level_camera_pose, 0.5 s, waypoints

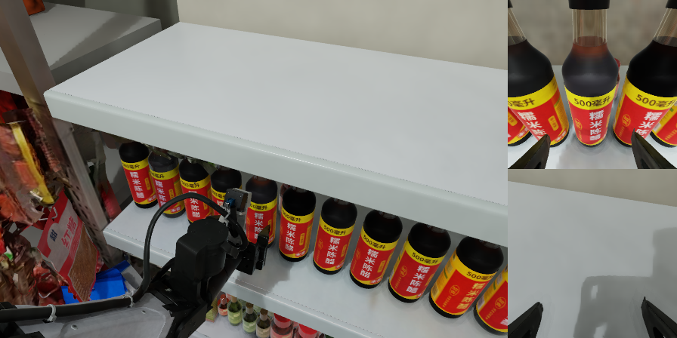R 375 219 349, 14 52 84, 99 -2 -16, 92. L -13 505 439, 38 25 89, 92 1 -40, 75. Camera 638, 0 64 77, 100 0 0
R594555337514552584599498484092 L497626360538525589592501460075

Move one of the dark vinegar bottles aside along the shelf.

L504627376539522589592500460073
